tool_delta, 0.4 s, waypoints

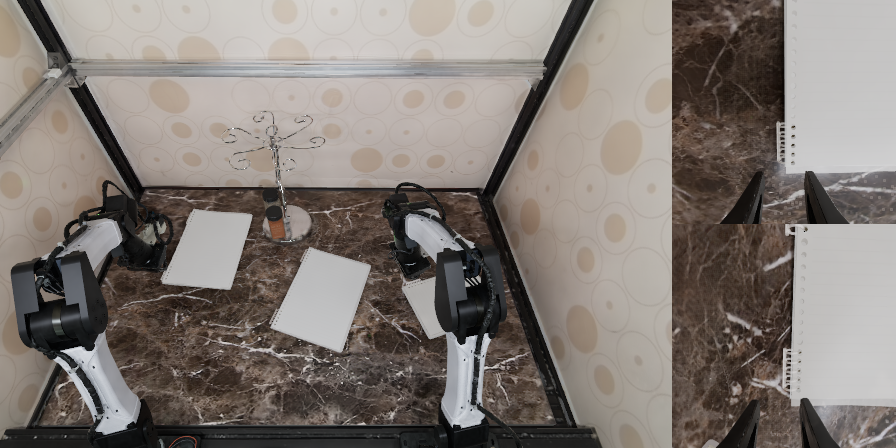R 209 828 529, 23 97 6, 35 -2 -94, 32. L -454 827 536, 3 97 24, 100 -1 -9, 32. Camera 886, 1 77 64, 100 -1 0

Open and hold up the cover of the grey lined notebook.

R496510541501501500499 L490499543500501500499
